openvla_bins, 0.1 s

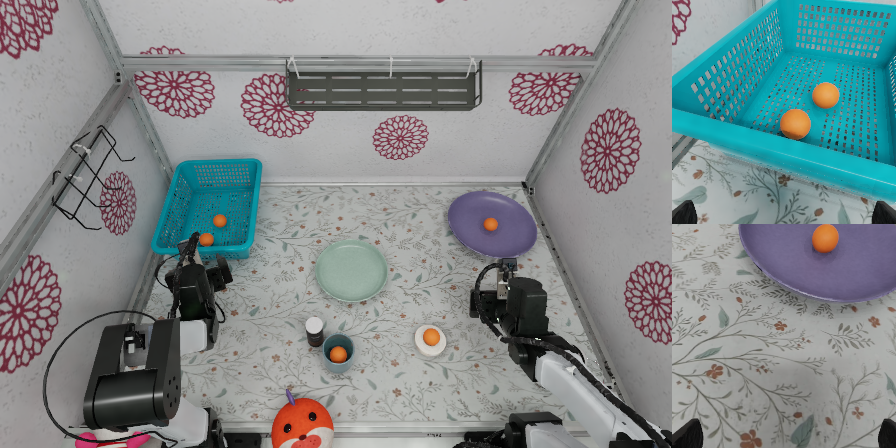R 373 160 871, 12 -26 96, 99 -3 -13, 92. L -338 98 917, -32 -48 81, 94 -27 21, 92. Camera 880, 0 -63 -78

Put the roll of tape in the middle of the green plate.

115 135 118 114 121 119 255 128 128 128 128 128 128 255
